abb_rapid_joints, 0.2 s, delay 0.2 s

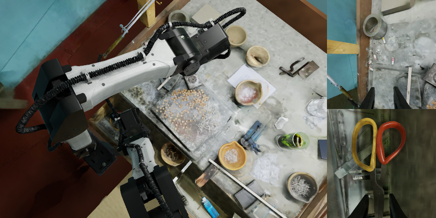R joints 68 127 65 -11 -7 -22, 138 165 -92, 0 32 -95, 100 2 0, 30. L joints -17 104 89 -58 -34 -10, 408 204 159, 39 46 -80, 7 -88 -47, 27. Camera 145 21 740, 17 14 -97, 69 -72 2
T_ROB_R: MoveAbsJ [67.6,126.9,64.7,-10.6,-7.3,-22.1], vmax, fine, tool0;
T_ROB_R: g_MoveTo 30.5;
T_ROB_L: MoveAbsJ [-16.8,103.9,88.9,-58.0,-33.5,-9.6], vmax, fine, tool0;
T_ROB_L: g_MoveTo 27.2;

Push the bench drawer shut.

T_ROB_R: MoveAbsJ [67.9,106.9,54.1,-21.7,-3.9,-17.1], vmax, fine, tool0;
T_ROB_R: g_MoveTo 31.0;
T_ROB_L: g_MoveTo 27.1;
